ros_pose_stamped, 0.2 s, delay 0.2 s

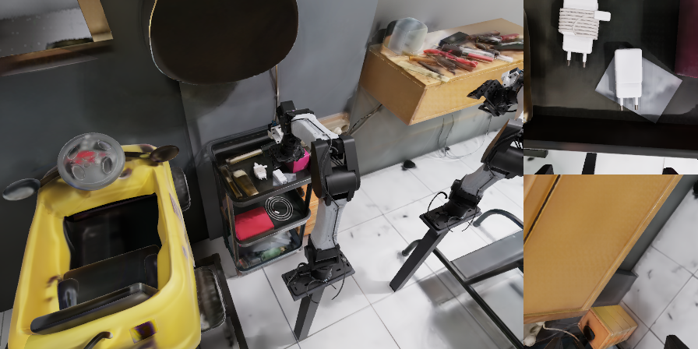R 223 -453 297, 75 -16 -65, -61 -55 -57, 61. L 357 222 146, 29 1 -96, 4 -100 0, 61. Camera -314 601 912, 62 -28 -73, -41 -91 0
right_pose: {position: {x: 0.2229, y: -0.4534, z: 0.2972}, orientation: {x: -0.785, y: 0.457, z: -0.398, w: 0.132}}
right_gripper: {position: 0.0608}
left_pose: {position: {x: 0.3572, y: 0.2219, z: 0.1458}, orientation: {x: -0.989, y: -0.022, z: -0.146, w: 0.003}}
left_gripper: {position: 0.0609}

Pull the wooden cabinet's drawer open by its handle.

right_pose: {position: {x: 0.2344, y: -0.5109, z: 0.3018}, orientation: {x: -0.707, y: 0.525, z: -0.444, w: 0.165}}
right_gripper: {position: 0.0550}
left_pose: {position: {x: 0.3735, y: 0.2040, z: 0.1082}, orientation: {x: -0.992, y: -0.034, z: -0.123, w: 0.007}}
left_gripper: {position: 0.0557}
